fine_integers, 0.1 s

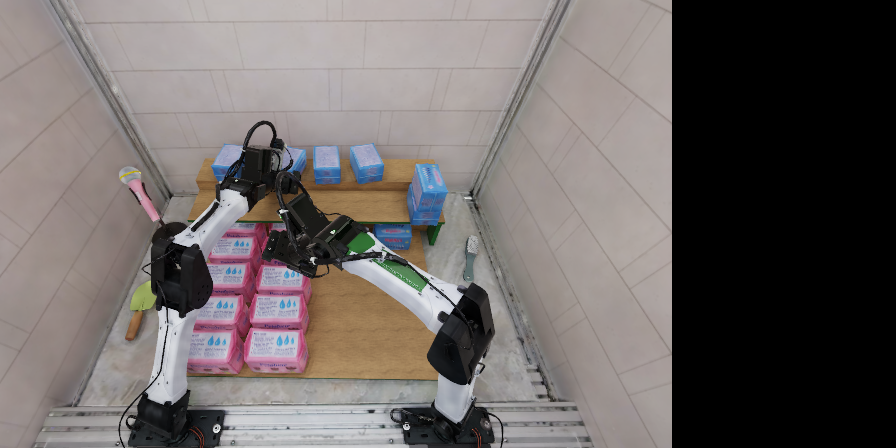R 304 70 237, 29 57 -77, 5 79 61, 81. L 635 97 204, 82 -26 -52, 30 95 1, 93. Camera -105 -59 860, 64 0 -77, -1 -100 -1
30376,7021,23708,2043,27189,9142,8089,63544,9719,20420,3294,20924,-1757,9251

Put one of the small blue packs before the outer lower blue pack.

30406,7041,23712,2043,27189,9141,8095,63743,9745,20298,3300,20943,-1748,9237
